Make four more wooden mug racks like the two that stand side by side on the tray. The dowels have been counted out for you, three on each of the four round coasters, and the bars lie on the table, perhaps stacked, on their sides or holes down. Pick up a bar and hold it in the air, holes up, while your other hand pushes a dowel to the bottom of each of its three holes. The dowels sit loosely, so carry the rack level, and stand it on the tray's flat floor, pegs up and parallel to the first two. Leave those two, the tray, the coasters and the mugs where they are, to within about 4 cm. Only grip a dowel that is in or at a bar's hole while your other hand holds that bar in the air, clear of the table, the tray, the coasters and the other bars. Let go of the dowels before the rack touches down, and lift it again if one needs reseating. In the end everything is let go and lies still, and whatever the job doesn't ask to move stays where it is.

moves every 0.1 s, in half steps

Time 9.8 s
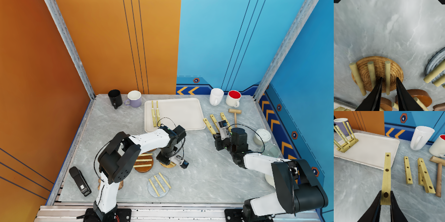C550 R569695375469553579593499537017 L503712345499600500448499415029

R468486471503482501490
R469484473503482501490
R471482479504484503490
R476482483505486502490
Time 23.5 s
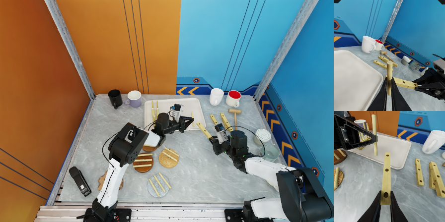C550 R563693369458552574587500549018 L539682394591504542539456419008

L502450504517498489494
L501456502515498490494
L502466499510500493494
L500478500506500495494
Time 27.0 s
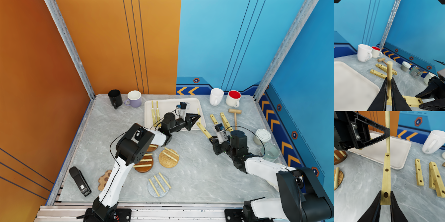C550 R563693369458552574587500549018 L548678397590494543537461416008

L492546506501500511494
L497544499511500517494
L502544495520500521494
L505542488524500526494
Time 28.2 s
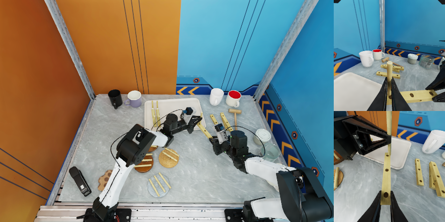C550 R563693369458552574587500549018 L550680394591498542542497409008

L495520494501498511494
L493520495498498510494
L493520495497500508494
L495522494496500509494
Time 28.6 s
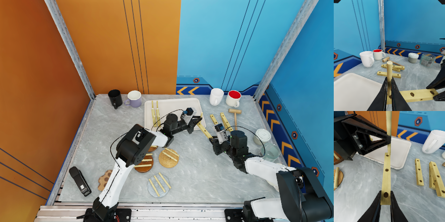C550 R563693369458552574587500549018 L550680394591499542542499409008

L495520494496500506494
L496520496496500504494
L497518499496500504494
L498516501
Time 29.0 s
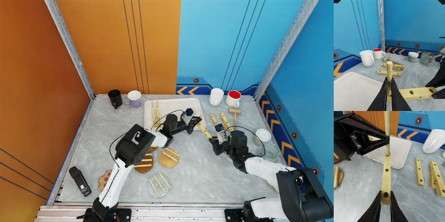C550 R563693369458553574587500549018 L550681393591500542542500409008

R499496503 L500514500
R499496503 L498514501
R499496503 L498512501
R499496503 L498512501
R499494503 L500512500
R499496503 L500512500
R499494503 L501510497
R499494503 L500510500
R499494503 L500510500
R499494503 L500510500
R499494503 L502508499
R499494503 L502508499
R499494503 L500508500
R499494503 L500508500
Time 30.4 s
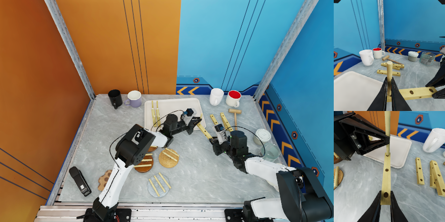C550 R563693369458553574587500549018 L550681393591501542542500409008

R499494503 L500508500
R499494503 L500496500496500500494
R499496503 L499486503
R499496503 L497476504494500496494
R499494503 L497466504494500496494
R500496504 L496464506493500495494
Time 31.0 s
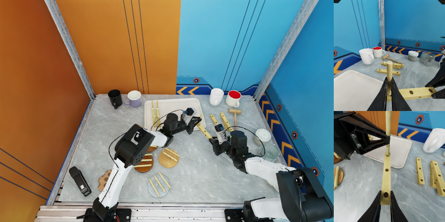C550 R563693369458553574587500549018 L550681393590504543543497410008

R500496504 L496458509494500492494
R500496504 L494452514493500490494
L492450520494500487494
L490450521493500486494
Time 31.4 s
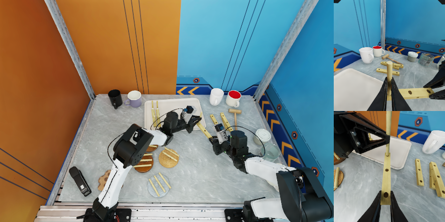C550 R562692369458552575587500549018 L549680394590505542543492410008

L490452521492500484494
R502504499 L491456518496500487494
R501504497 L492458515499500489494
R501506497 L493458513504500489494
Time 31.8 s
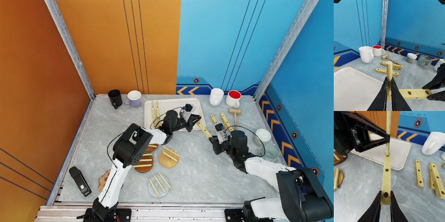C550 R562692369458551575587499549018 L549679395591505542542487410008

R501506497 L493460513506498490494
R501506497 L493458513506498490494
R501506497 L493458513506498490494
R501506497 L495460512507498492494
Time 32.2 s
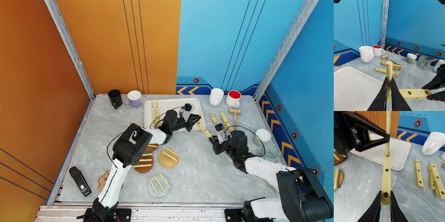C550 R562692370458551575587499549018 L548679395591505542542485411008

R501506497 L496460509509498491494
R501508497 L498464505510500493494
R502510495 L503466501508500494494
R502510495 L502468499508500494494
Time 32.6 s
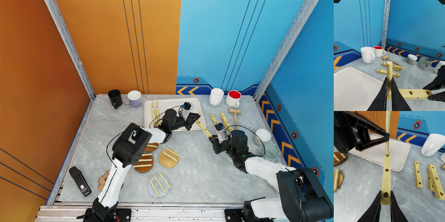C550 R562691370458550576587499549018 L548678396590504542543485411008

R501512493 L502472499508500494494
R501512493 L502472499508500494494
R501512493 L504476498507500496494
R501512493 L504482498
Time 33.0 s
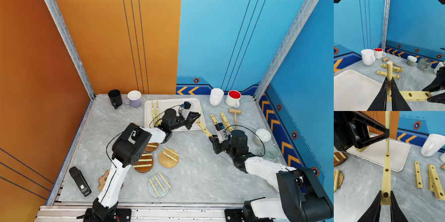C550 R562691370458550576587499549018 L548676396591502542542486410008

R501512493 L502490499
R501512493
R502508495 L503506496
R500506496 L503508496
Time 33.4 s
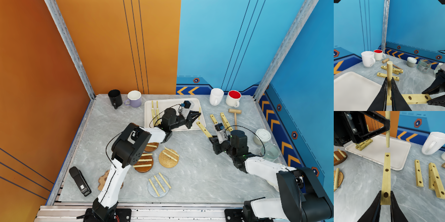C550 R562692370458551575587499549018 L548673397591500542542487410008

R501504497 L503508496
L501508497
L502506499
L502506499
L500506500
L500506500
L482504491495500498494
L465502484491500496494
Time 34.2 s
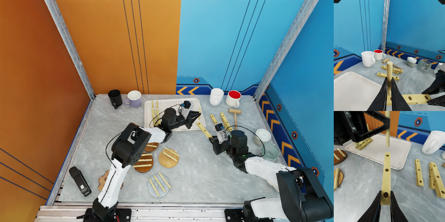C550 R563692369458552575587500549018 L547674396591501542542486410008

L455506478482502491494
L452500484477500485494
L460502491472500480494
L469508491469502478494
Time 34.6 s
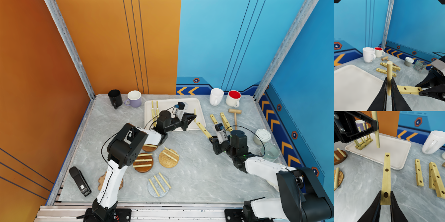C550 R563692369458552575587500549018 L541675394590500543542475413008

L485514492470502479494
L493516495471502483494
L504520498479502488494
L509528500483502493494
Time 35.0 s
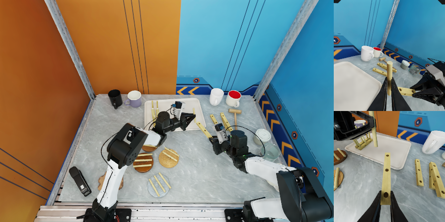C550 R563692369458552575587500549018 L541673393590497543539463415008

L512532501487502496494
L515536504490500498494
L518538504491500500494
L521540503492500502494
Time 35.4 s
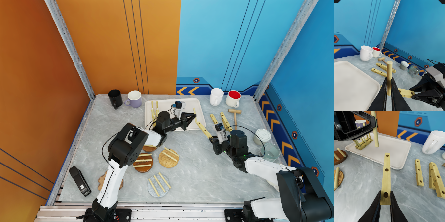C550 R563692369458552575587500549018 L541673394590496543538461416008

L517538503492500502494
L511538504492500502494
L504540504492498502494
L503540505492498502494
L503540505492498502494
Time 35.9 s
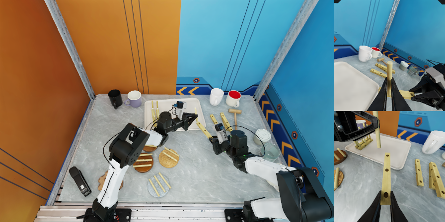C550 R563692369458552575587500549018 L543674393591496542537461416008

L504538504492500502494
L504534503492500502494
L503516501
hold
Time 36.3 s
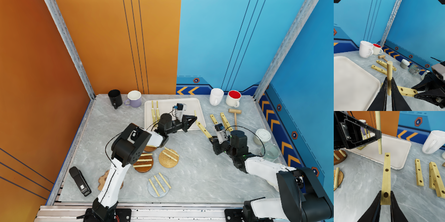C550 R563692369458552574587500549018 L543679394590498543538458418008

L502494499
L502496499
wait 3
L513496503503500501494
L523494506504500500494
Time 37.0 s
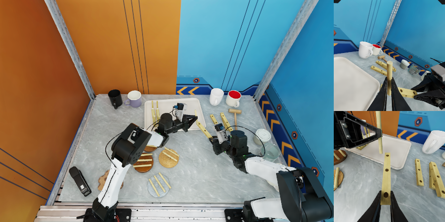C550 R563692369458552574587500549018 L544677394590497542538459417008

L526502507
L523520506
L510538506496498504494
L503542505496498506494
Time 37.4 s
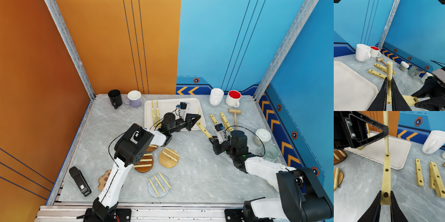C550 R563692369458552574587500549018 L548676395591495542536460416008

L500542504
L499540503
L499534503
L498528501
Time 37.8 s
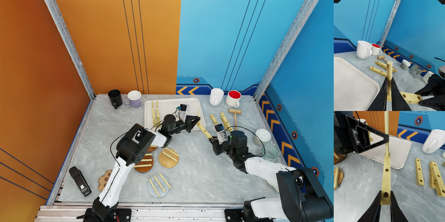C550 R563693369458553574587500549018 L548681395591496542537459417008

L499524503
R499496503 L499524503
R499496503 L497522504
R499496503 L497522504
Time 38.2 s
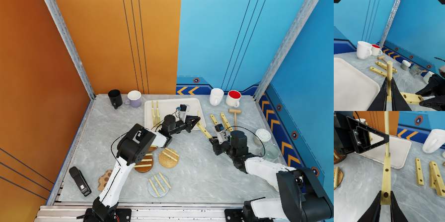C550 R563693369459553574587500549018 L548681395590495542537459416008

R499496503 L496522506
R499496503 L495520507
R498496501 L493520508
R496496502 L491520509
R496496502 L491522509
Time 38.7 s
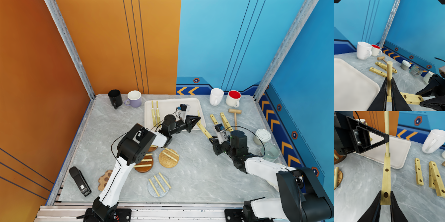C550 R563693369459552575587499549018 L548681396590495542537460416008

L492522511
L488524513
L487526513
L487526511499500507494
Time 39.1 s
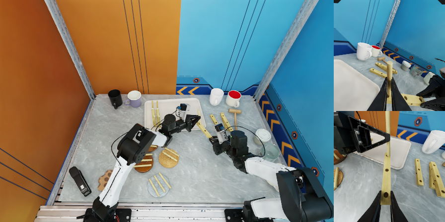C550 R563693369458552575587499549018 L548680396590494542537460416008

L490526507503500510494
L494526501513498516494
L498524496521498521494
L500524491526498525494
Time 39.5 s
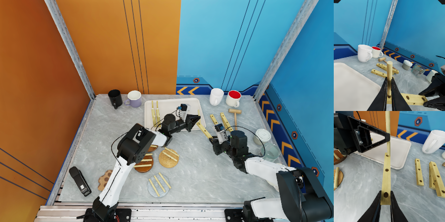C550 R563693369458552574587500549018 L548680396591494542538468413008

L504524487529498526494
L500524491520498521494
L501522488519498524494
L502520486521498523494
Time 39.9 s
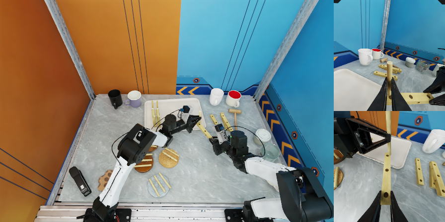C550 R563693369458553574587500549018 L550680395591494541540484410008

R499496503 L501518484521496525494
R499496503 L501514484521496525494
R499496503 L497514486513498522494
R499496503 L496514491504498518494
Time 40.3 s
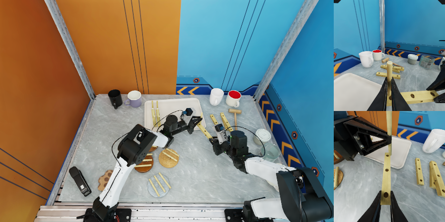C550 R563693369458553574587500549018 L551681394591496542542497409008

R499496503 L494514492499498512494
R499496503 L492514493496498511494
R499496503 L492514493496498509494
R499496503 L492514493496500509494
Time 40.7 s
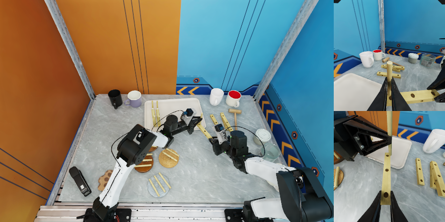C550 R562693369458553574587500550018 L550681393590497542542499409008

R502496504 L494514496495500507494
R504496503 L496514497494500505494
R504498503 L496514497496500504494
R504496504 L497514499
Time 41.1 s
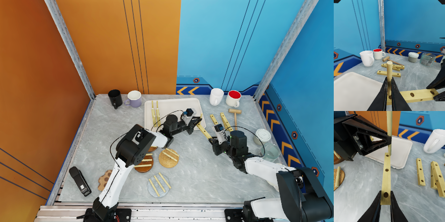C550 R562693369457553574587500550018 L550681393590499543543500410008

R504498504 L499514498
R504498504 L500514500
R502498504 L500514500
R502496504 L500512500
R502496504 L500512500
R502496504 L500510500
R501496502 L500510500
R499496503 L500510500
R499496503 L500510500
R499496503 L500510500
R501494502 L500510500
R501496502 L500508500
R499494503 L500508500
R499494503 L500508500
R499496503 L500508500
R501496502 L500496500496500500494
R499496503 L501484502
R499496503 L499476503495500498494
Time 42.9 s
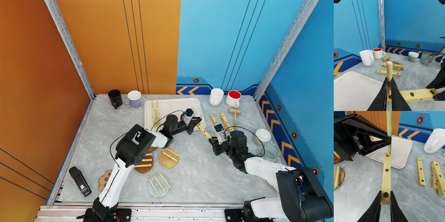C550 R562693369457553573587500550018 L550681393590500543543499410008

R499496503 L497466504494500496494
R501496502 L496458509494500496494
R501496502 L495454512493500495494
R499496503 L494450514494502492494
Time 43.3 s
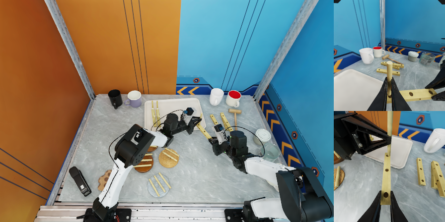C550 R562693369457553573587500550018 L550681393590503543543496410008

R499496503 L491446518492502488494
R501496502 L490444521494502487494
L488444521493500486494
L489446519496500488494
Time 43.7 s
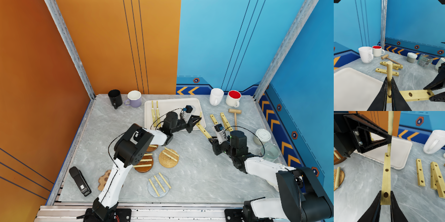C550 R562693369457552574587500550018 L549680394591504542542488410008

L490448516501498488494
L491450513504498491494
L493448513507498492494
L493450513507498492494
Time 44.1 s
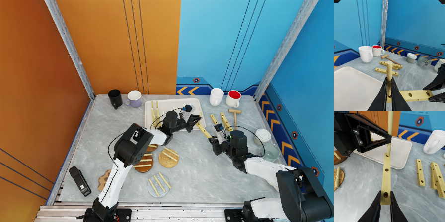C550 R562693369457552574587500550018 L549680395591504542542486410008

L493450513507498492494
L493450513507498492494
R500504496 L496456509508498494494
R501510493 L498464505508500494494
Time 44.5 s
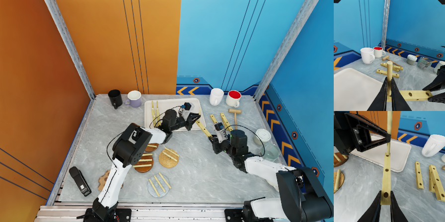C550 R562691370457549576587499550018 L548677396591503542542485411008

R502516490495500498490 L501472502506500495494
R501518488492500497490 L502478499506500495494
R501520488492500497490 L502480499507500496494
R501520488492500497490 L502480499507500496494
R503520487492500497490 L502480499507500496494
R503520487492500497490 L502482499507500496494
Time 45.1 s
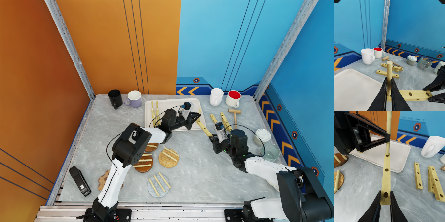C550 R562690370457549576587498550018 L548676396590503542542485411008

R502520490492500497490 L502482499505500497494
R501520488492500497490 L502484499505500497494
R502520490493500499490 L504486498
R501516493493500499490 L504490498
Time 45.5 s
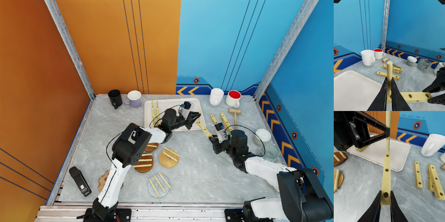C550 R562691370458550576587499549018 L548675396591501543542486410008

R501514493 L504494498
R500510496
R499506498
R499504498
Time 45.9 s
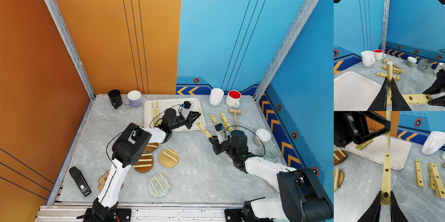C550 R562692369458552575587499549018 L548674397591500543542487410008

R500504500
hold
L482500491496502496494
L465498484490502494494
L455504478483502488494
L448514481473502487494
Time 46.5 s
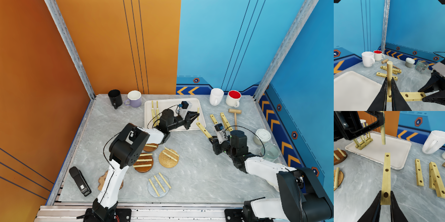C550 R562692369458552574587499549018 L544672394590498543542484411008

L456524488468502485494
L465536488462502483494
L482536491465502484494
L494538492466502486494
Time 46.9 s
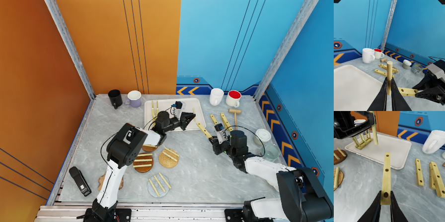C550 R562692369458552574587499549018 L540672394590496543540470414008

L503538496473502491494
L508544498478502496494
L511550499481502498494
L514552502485502501494
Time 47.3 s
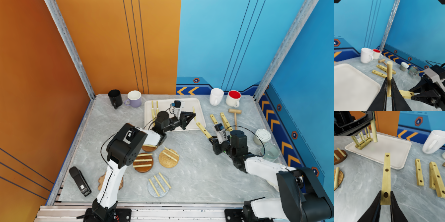C550 R562693369458552574587499549018 L540671394590494543538463415008

L519556502487502502494
L522560500487502504494
L518562500487500504494
L512560501487500504494
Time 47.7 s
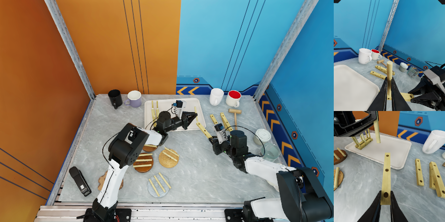C550 R562693369458552574587499549018 L543671393591493542537463415008

L506558504487498504494
L504558504487498504494
L504558504487498504494
L504558503487500504494
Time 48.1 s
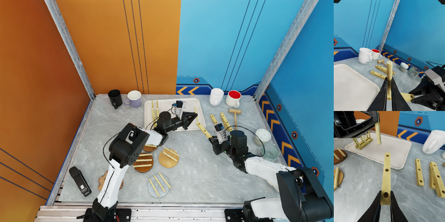C550 R562693369458552574587499549018 L543672394590493543537462415008

L503552501489500505494
L502532499493500504494
L502510499
L501504497
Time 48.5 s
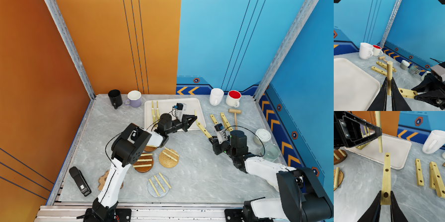C550 R562693369458552574587499549018 L543678394590497543538459417008

hold
L499504498
L498504501
L498504501
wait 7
L512500501
L523500502
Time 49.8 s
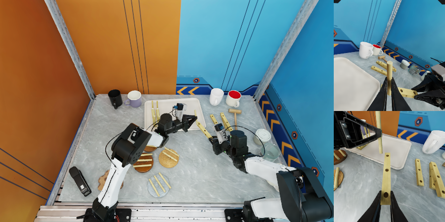C550 R562692369458552574587499549018 L544678394590498543538459417008

L527504504
L530504507
L519510506
L511514508
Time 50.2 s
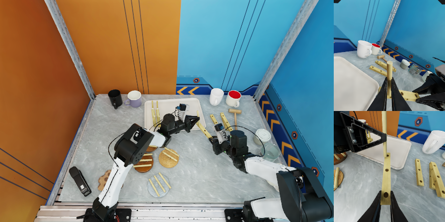C550 R562692369458552574587499549018 L547680394591498542538458417008

L505518506
L505520506
L504522504
R498494501 L504524504
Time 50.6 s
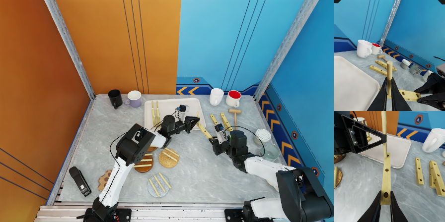C550 R563693369459554574587499549018 L547682394591497542537459417008

R498492501 L503520505
R496492502 L503520505
R496490502 L502518508
R496490502 L502516508
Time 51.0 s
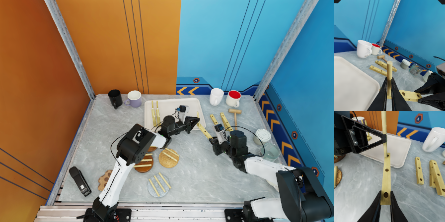C550 R563694369459554574587499548018 L547682394591496542537459417008

R496490502 L501516511
R496492502 L499516512
R496492502 L497516513
R498492501 L497518513
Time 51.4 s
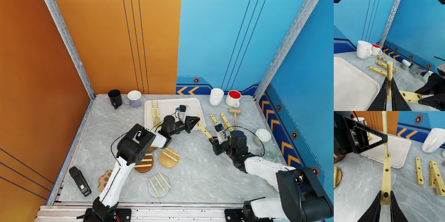C550 R563693369459553574587499549018 L548682395591495542537459416008

R498494501 L497518513
R498494501 L496520513
R500496500 L492520515
R500496500 L492520515
